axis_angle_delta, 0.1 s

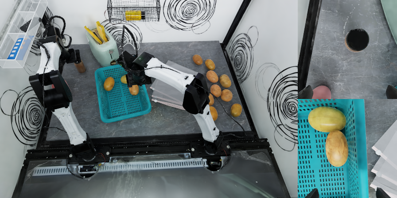R 333 48 150, 34 5 -94, 14 -99 0, 75. L 479 423 168, 41 9 -91, 20 -98 0, 91. Camera -198 27 901, 49 -3 -87, -5 -100 1

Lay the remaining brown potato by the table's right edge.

right position: 0.2 1.7 -0.3; rotation: -0.69 -0.53 -0.50 3.0; gripper: 7.6
left position: 0.0 0.0 0.0; rotation: -0.65 0.67 -0.36 0.1
